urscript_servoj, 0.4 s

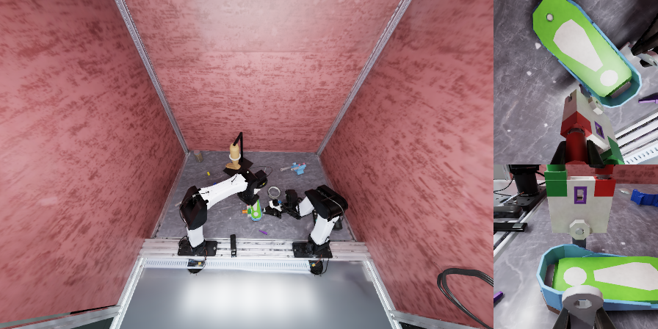R joints 21 107 20 45 -70 -40, 196 -65 45, -9 97 -24, 100 10 1, 18. L joints -52 104 90 -76 1 -13, 206 39 137, -1 -2 -100, -62 -78 2, 16. Camera -130 52 873, 64 0 -77, 1 -100 1
servoj([0.3608, 1.8607, 0.3481, 0.7909, -1.2163, -0.7022]) # right
rq_move(206) # right
servoj([-0.9007, 1.8113, 1.5705, -1.3203, 0.0243, -0.2287]) # left
rq_move(210) # left

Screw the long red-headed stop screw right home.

servoj([0.3626, 1.8607, 0.3481, 0.7934, -1.2141, -0.6967]) # right
rq_move(255) # right
servoj([-0.9014, 1.8111, 1.5677, -1.3083, 0.0258, 0.9036]) # left
rq_move(255) # left
